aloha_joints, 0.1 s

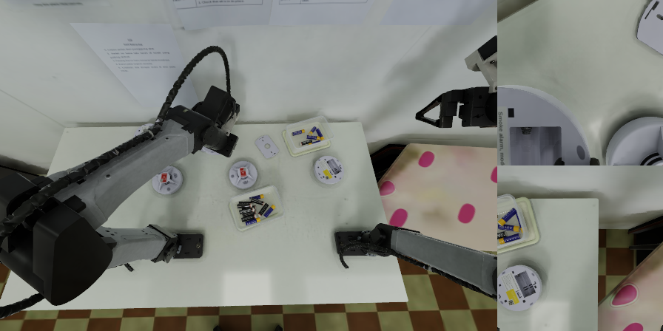R joints -12 77 98 -85 -5 -12, 271 -352 305, 44 0 -90, 2 -100 1, 93. L joints -29 90 63 -42 0 -2, 306 137 99, 30 -17 -94, -45 -89 1, 16. Camera 45 73 627, 34 -1 -94, -1 -100 1
[-0.513, 1.579, 1.099, -0.735, -0.004, -0.044, 0.17, -0.213, 1.352, 1.708, -1.484, -0.096, -0.212, 1.00]

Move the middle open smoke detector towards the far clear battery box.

[-0.665, 1.629, 1.189, -0.757, -0.147, -0.368, 0.00, -0.213, 1.352, 1.708, -1.484, -0.096, -0.212, 1.00]
